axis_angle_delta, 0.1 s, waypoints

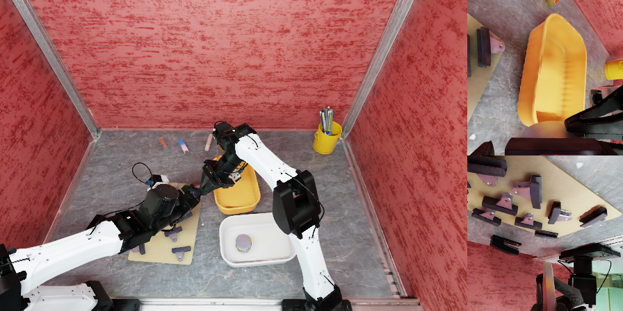R 317 29 168, -33 61 -72, -83 -55 -9, 7. L 289 69 167, 72 -39 -57, 23 -65 73, 69. Camera -128 -62 888, 63 0 -77, 0 -100 0

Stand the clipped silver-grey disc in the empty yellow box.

right position: 0.0 0.2 0.0; rotation: 0.99 -0.02 -0.13 0.8; gripper: 0.0
left position: -3.0 1.4 1.8; rotation: -0.05 0.93 -0.37 0.8; gripper: 7.0
